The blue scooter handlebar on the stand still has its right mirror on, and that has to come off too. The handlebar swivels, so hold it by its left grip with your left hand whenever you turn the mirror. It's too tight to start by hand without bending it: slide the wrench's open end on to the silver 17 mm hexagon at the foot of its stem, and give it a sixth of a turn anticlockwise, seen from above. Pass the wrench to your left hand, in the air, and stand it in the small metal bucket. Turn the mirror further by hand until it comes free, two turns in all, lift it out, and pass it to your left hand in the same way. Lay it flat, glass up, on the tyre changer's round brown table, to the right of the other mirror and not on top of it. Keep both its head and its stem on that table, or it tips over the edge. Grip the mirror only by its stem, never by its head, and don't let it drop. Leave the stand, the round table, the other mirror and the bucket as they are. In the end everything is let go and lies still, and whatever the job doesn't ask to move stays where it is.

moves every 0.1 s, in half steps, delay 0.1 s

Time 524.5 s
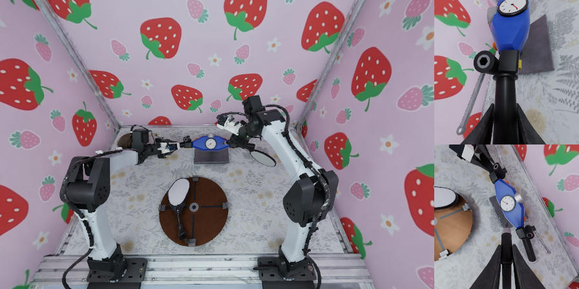C551 R515645372454582535544487589018 L448676393568547556512568428049

R462468472478522550490 L453454437499504496500
R467456476487516542490 L468458437498508494500
R467450476487516545490 L495464431492506488500
R465454473484518549490 L519476420485502481500
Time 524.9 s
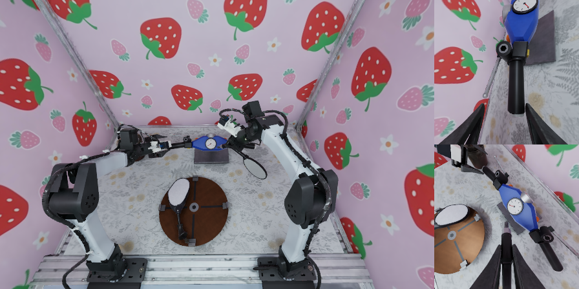C551 R510647370443576531556508582018 L437667390563546563519570431065

R462460468481520554490 L542482412477494472500
R462458468479520555490 L559474420476486468500
R458452473480520557490 L573464430477482465500
R456448474483520557490 L572464435477478462500
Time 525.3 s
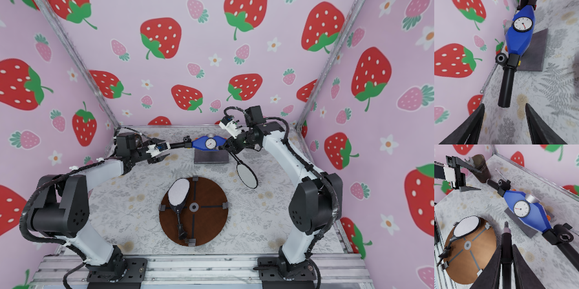C551 R507647367434568531563529572018 L443663379562545564534558426065

R455448472483520557490 L563468439476474463500
R455446472481520558490 L558470442476472463500
R451442473482518560490 L558472442474470465500
R448442472484516559490 L556474443474470465500
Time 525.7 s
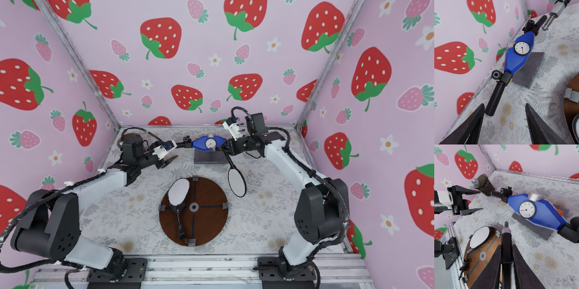C551 R503647365426557535565549558018 L453657370558543569554543428065

R447442471484516559490 L555476442474470465500
R451438473484516559490 L550480442472468466500
R453436473487516559490 L550486442471468467500
R454434475488516558490 L548490442467468469500
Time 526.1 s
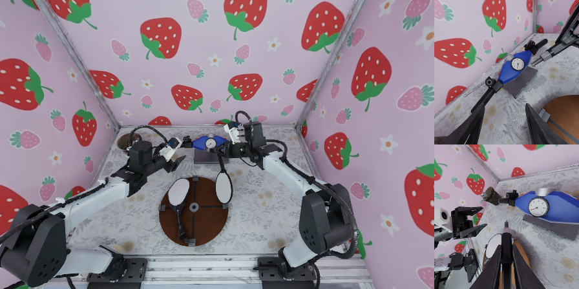C551 R498647362420545539559569542018 L463649363554539575573524436065

R460434476491512552490 L547496440466468470500
R466434482494510545490 L543496442466468470500
R478436488501506533490 L544486444468466471500
R489442491507504524490 L545474448470466470500
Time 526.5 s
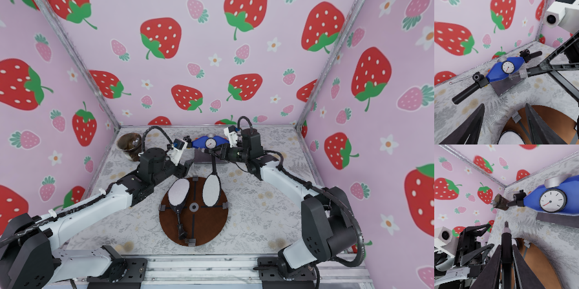C551 R493646360416535542549581532018 L471648355548542577583505445065

R493450490509500518490 L545470448473466470467
R494456487511498512490 L542474448471466471467
R493458486509498511490 L538482448471466474482
R494460484511496509490 L534490453471470478500
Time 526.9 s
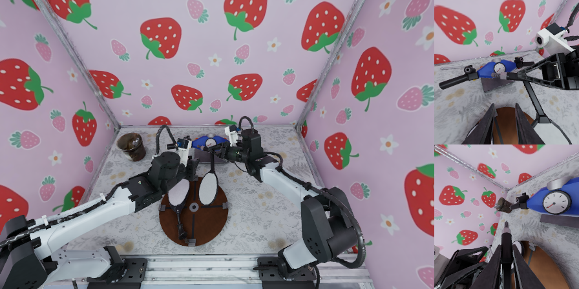C551 R492643360416530544546584530018 L481639346542543580591481463033

R494466487510496508490 L526506463476476485500
R496476491506496506490 L521522469476480492500
R497492495 L517530472477486498500
R497502495 L518526473481490501500
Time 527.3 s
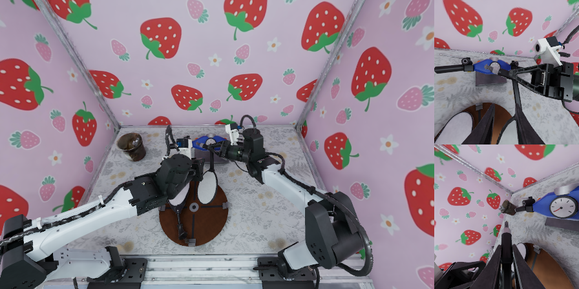C551 R492638359414525545543584534018 L485635342536545582592466478033

R497504495 L518522476484494501500
R498506497 L517524479485496503500
R499506498 L513526484487500506500
R500506500 L515526483488500508500
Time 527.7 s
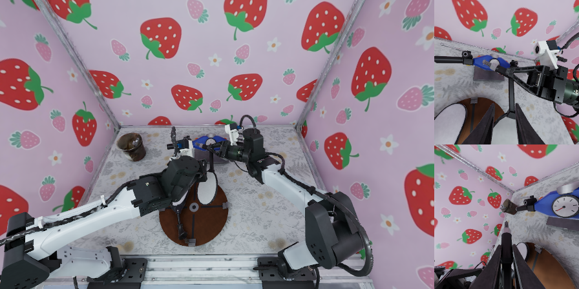C551 R492638359414525544542584535018 L487633340533546582590459486033

R500504500 L517526482488502508500
R500504500 L520524479488502508500
R501504502 L515526483489504509500
R500504500 L510528486491506511500
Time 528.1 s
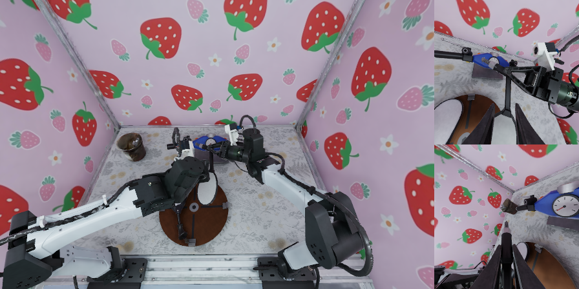C551 R492638359414525544542584535018 L488632338532547582589456491033

R500504500 L508530490493508514500
R501504502 L508530490493510514500
L511528491494510516500
L511528491493510514500
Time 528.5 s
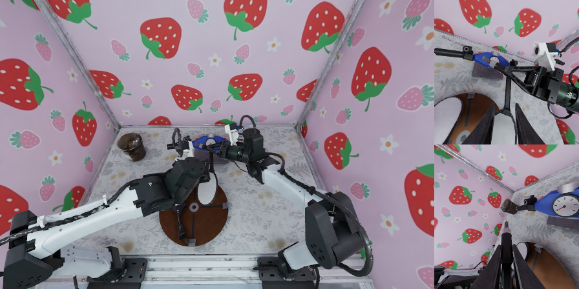C551 R492638359414525544542584535018 L488633338531548582589456492033

R500504500 L511526491494510513500
L506518491497510509500
L506510494497508507500
L504506495498506504500
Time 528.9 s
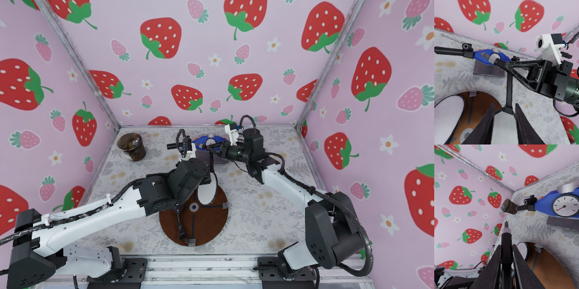C551 R492638359414525544542584535018 L489636337531551580591460490033

L502504496
hold
hold
hold
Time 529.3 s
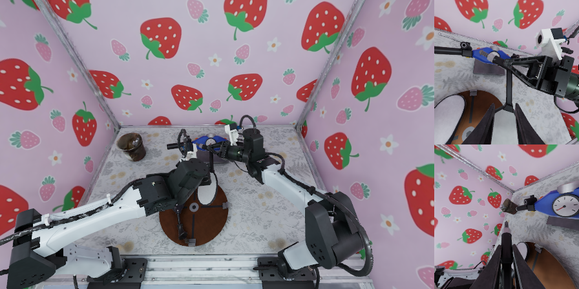C551 R492638359414525544542584534018 L489636337532553579592461489033

hold
L517502515498504494500
L536506529498512489500
L542510544499512488500
L536508550502508489500
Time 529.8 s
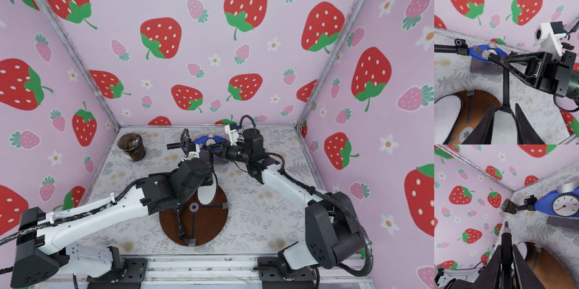C551 R492638359414525544542584534018 L493640338535555576591461486033

L528498549504504488500
L524488539504504488500
L516488535505502489500
L508490531504498492500
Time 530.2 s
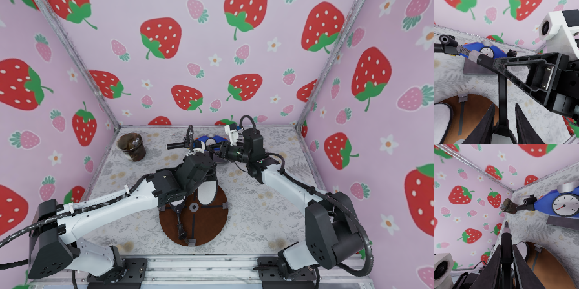C551 R492639358414525544542584534018 L496642344538555575590459484033

L504496528504496495500
L503496527505496497500
L499494520505496497468
L493492512503496498468
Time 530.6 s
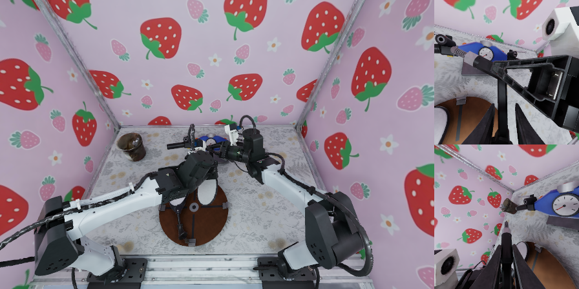C551 R492639359414525544542584534018 L496645345536556575591461485014

L491490508502496496486
L493488507504496495488
L493488507504496495488
L494488509504496495488
L494488509504496495490
L494488506504496495490
L494488506504496495490
L494488506504496495490
L494490506504496495490
L494490506504496495490
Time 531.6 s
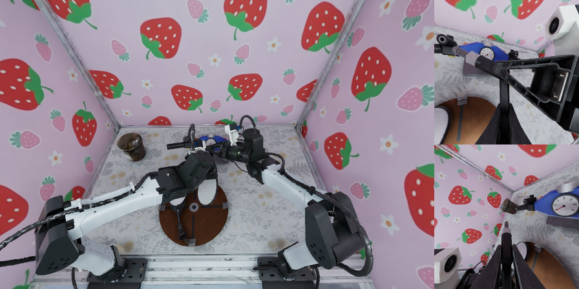C551 R492639359414525544542584534018 L496645346536556575591460485013

L494490506
L494488506
L494490506
L494490506
